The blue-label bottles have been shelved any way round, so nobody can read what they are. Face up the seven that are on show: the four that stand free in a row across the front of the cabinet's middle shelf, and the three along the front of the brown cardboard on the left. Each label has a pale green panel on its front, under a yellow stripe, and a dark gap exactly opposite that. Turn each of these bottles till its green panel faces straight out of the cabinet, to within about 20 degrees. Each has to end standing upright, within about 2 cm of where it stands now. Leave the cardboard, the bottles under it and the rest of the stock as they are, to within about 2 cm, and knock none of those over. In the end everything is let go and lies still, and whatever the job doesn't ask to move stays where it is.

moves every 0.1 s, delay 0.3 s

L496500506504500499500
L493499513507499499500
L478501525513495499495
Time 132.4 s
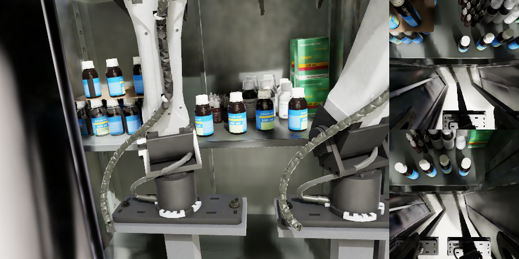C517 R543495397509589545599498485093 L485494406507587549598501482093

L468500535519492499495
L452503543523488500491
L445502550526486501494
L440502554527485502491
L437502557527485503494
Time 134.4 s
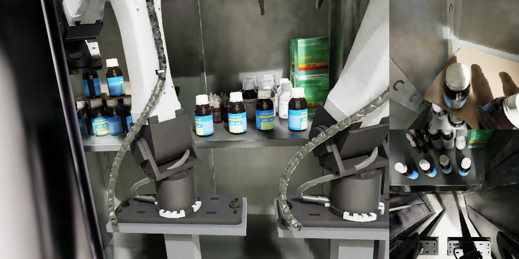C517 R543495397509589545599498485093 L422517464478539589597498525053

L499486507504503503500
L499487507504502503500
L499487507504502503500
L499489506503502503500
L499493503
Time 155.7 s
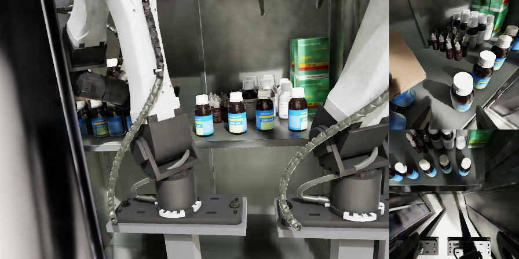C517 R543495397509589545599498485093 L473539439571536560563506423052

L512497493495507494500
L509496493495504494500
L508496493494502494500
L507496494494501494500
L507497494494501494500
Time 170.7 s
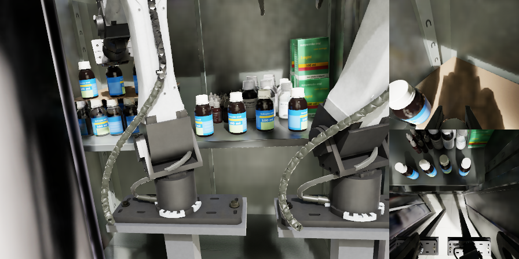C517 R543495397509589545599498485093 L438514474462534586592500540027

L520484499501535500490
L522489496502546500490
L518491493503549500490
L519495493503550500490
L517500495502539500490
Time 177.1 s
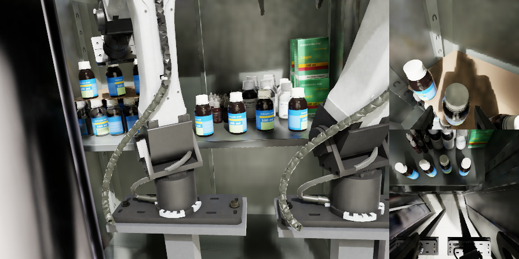C517 R543495397509589545599498485093 L441513464462535586591501541049

L493501515
L495500510500500501500
L497499505500500501467
L498499502500500501467
L499501500500500500484
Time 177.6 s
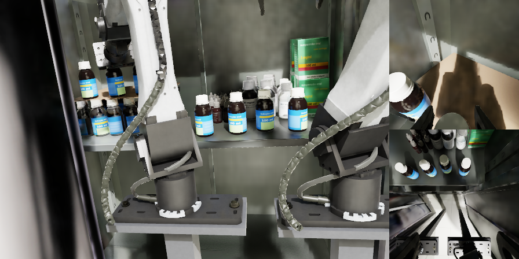C517 R543495397509589545599498485093 L439516473462535585591500541049

L500501500499500500489
L500501500499500500489
L500501500499500500489
L502495499499501500490
L503488498499502500490
L507481499500508500490
L510473500502514501490
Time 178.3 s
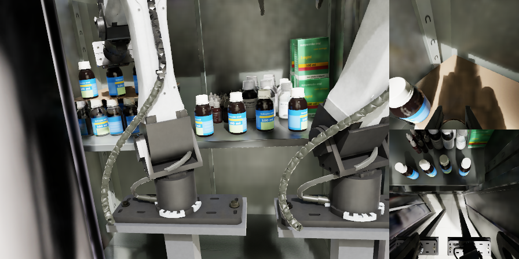C517 R543495397509589545599498485093 L438515474461535585591500541028

L515477500503525501490
L517482498503534501490
L516487494503541501490
L519489493504545501490
L517491495504543501490
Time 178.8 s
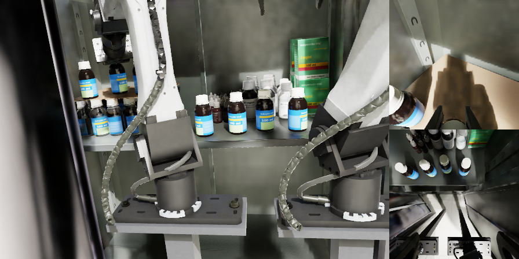C517 R543495397509589545599498485093 L440513475474538589596499529028

L516495495503540500490
L514499496503530501490
L511501497503522501490
L510503496502513501490
L506502498502508500490
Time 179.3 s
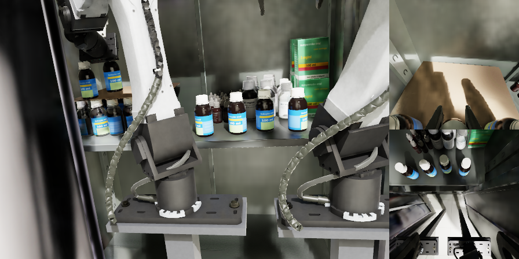C517 R543495397509589545599498485093 L440511474513536592599498487028

L503498497502504500490
L503497497502504500490
L502496497502503500490
L502496497502503500490
L502496497502503500490
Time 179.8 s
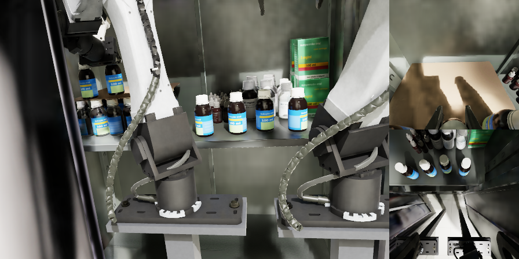C517 R543495397509589545599498485093 L442514474523536591597498476028

L502496497502503500490
L502497497502503500490
L501497498
L501498498
hold
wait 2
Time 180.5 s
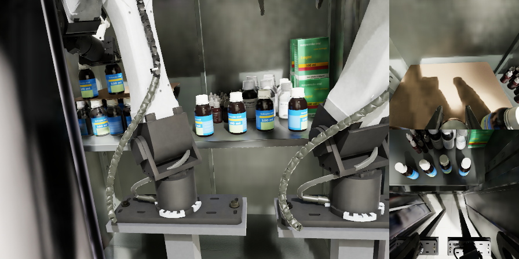C517 R543495397509589545599498485093 L442513474525534590596498474028

hold
L500503500
L500507499
L500510499
L501512499
L500508499499499500538
L500505500499500500538
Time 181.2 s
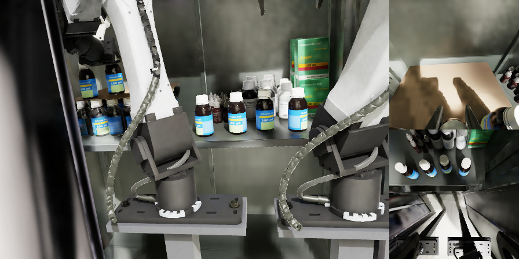C517 R543495397509589545599498485093 L442513474526534590596499473028

L500504500499499500523
L500505499
L500506499
L500507499
L495500492498495500500
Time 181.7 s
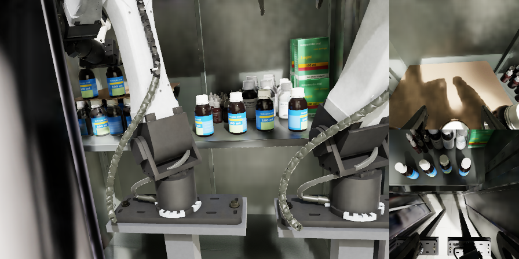C517 R543495397509589545599498485093 L442514473526533591596500473064

L491494486499490501500
L483488469499479501500
L477480456500471501500
L480479458502460501495
L484482467503453501495
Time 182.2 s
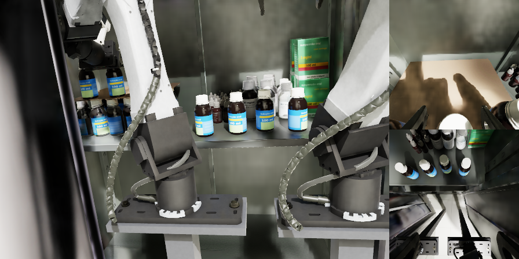C517 R543495397509589545599498485093 L442515471522535591597499477064

L495492481503452499487
L503497491503454499490
L499501502502465499494
L493503508502476499500
L486504510501484499500
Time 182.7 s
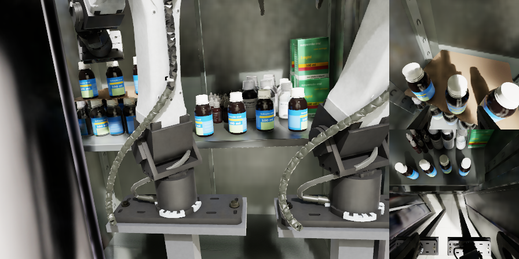C517 R543495397509589545599498485093 L442510458481535592598502519052

L486507512500490498500
L491503510501494498500
L495494508503497500500
L496489506504497500500
L497489506503497501500
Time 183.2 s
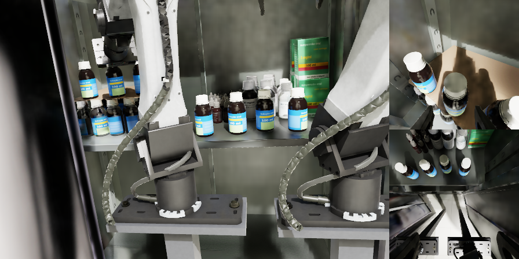C517 R543495397509589545599498485093 L443515460463537585592502539049

L497490505503497500500
L497491505502498500500
L498494504
L499498502
hold
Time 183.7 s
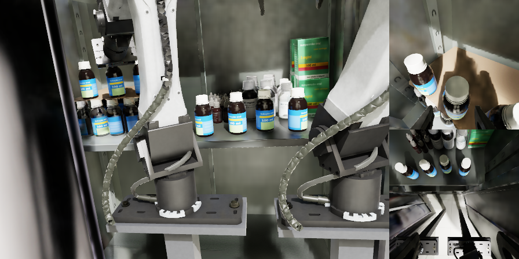C517 R543495397509589545599498485093 L442514461462536585592501540049

hold
hold
hold
L500501504500500500500
L499501508
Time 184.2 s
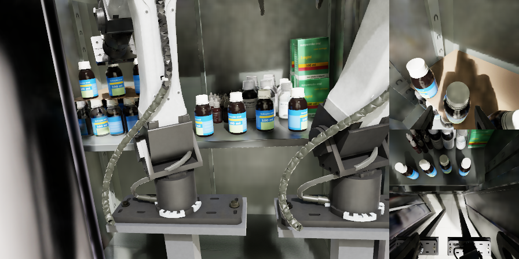C517 R543495397509589545599498485093 L442512462461535585591501541049

L497502517
L494502523
L492501523
L492502520
L494500514
L495498510
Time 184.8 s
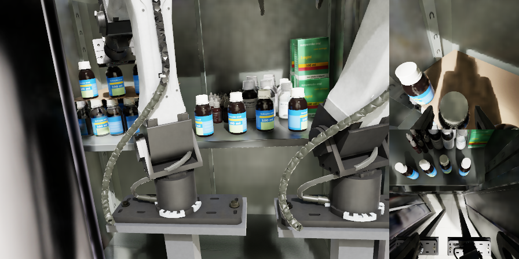C517 R543495397509589545599498485093 L441514468462536585591501541049

L497497505502500501466
L499496503502500501466
L499497501501500501484
L500500500500500500489
L501499500500501500489
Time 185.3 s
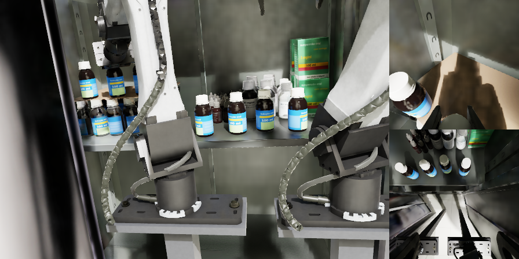C517 R543495397509589545599498485093 L438515472461535585591501542030

L501499500500501500489
L502492500
L504486499500502500490
L507479500500508500490
L511472501502515500490
L515477502503526500490
L516484500503534501490
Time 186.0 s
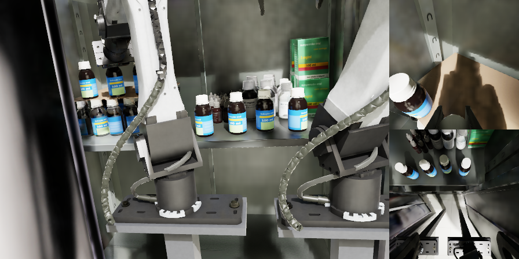C517 R543495397509589545599498485093 L439515473461537585591501541028

L516489497503541501490
L518490496503546501490
L516492498504543501490
L514494496504540501490
L512498497503530501490
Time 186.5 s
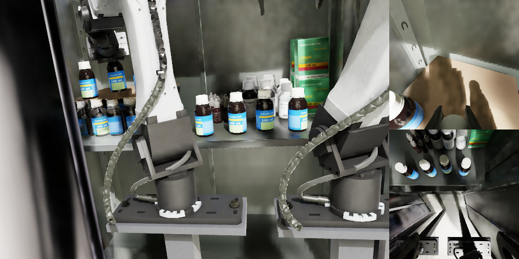C517 R543495397509589545599498485093 L441511473489537592599498512028

L509500498503521502490
L508503497502513501490
L506504497501507501490
L503500497501504501490
L502498497502503501490
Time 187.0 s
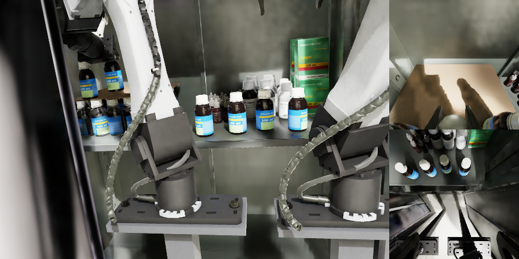C517 R543495397509589545599498485093 L441512474521535591598498478028

L502498497501503500490
L502498497501503500490
L502498497501503500490
L502498497501503500490
L501498498
L500498498
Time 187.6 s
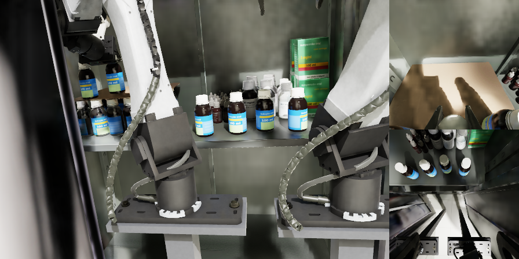C517 R543495397509589545599498485093 L442513474523535591597499475028

L500498499
hold
hold
hold
hold
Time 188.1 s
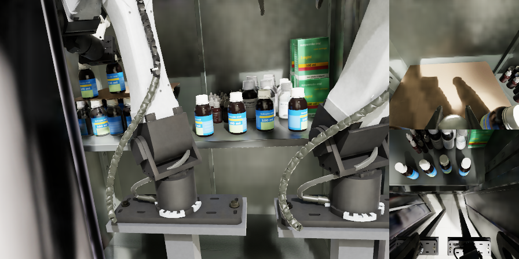C517 R543495397509589545599498485093 L442513473526535590596499473028

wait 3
L500504500
L500508500
L500510499
L500512499
L501513499499500499538
L501512499499500499538
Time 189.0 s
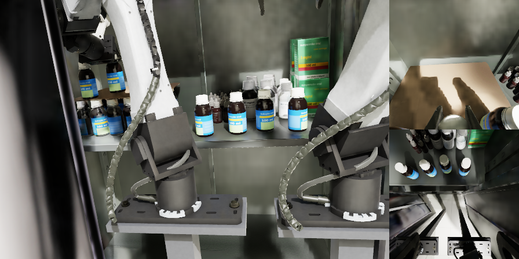C517 R543495397509589545599498485093 L442512474526534590596499473028

L501512499499500499524
L500513498
L501514497497499498500
L500515497497499498500
L496508491497495499500
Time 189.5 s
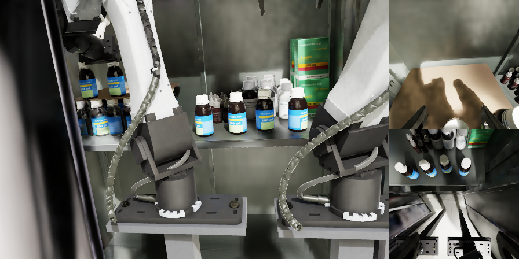C517 R543495397509589545599498485093 L442511474526533591596501472064

L491498485498490500500
L489489470499485501500
L488477458501480502500
L499471457502484503500
L507473464503489503500
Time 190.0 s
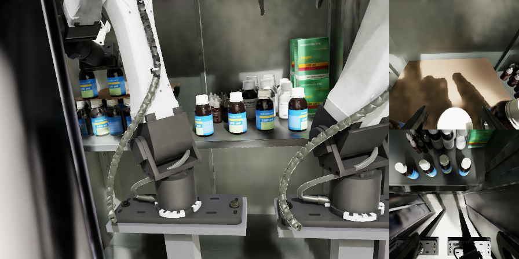C517 R543495397509589545599498485093 L442517471524536590597497476064

L527484474502500502500
L542495479501508500500
L544501489500512500500
L543502498501514500500
L530504508500510500500
